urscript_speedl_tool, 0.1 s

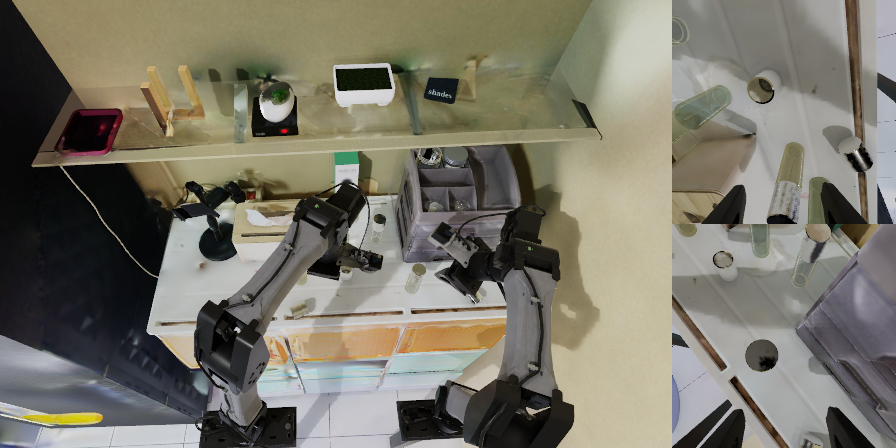R 244 740 377, -42 80 43, 59 -12 80, 57. L -15 764 393, 1 98 18, -20 18 -96, 53. Camera 903, 0 84 55, 100 0 0

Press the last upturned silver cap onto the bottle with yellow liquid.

speedl(in_tool([0.000, 0.000, 0.000, 0.00, 0.00, 0.00]), a=5) # right
rq_move(96) # right
speedl(in_tool([0.043, -0.035, 0.059, -0.09, -0.08, 0.68]), a=5) # left
rq_move(112) # left
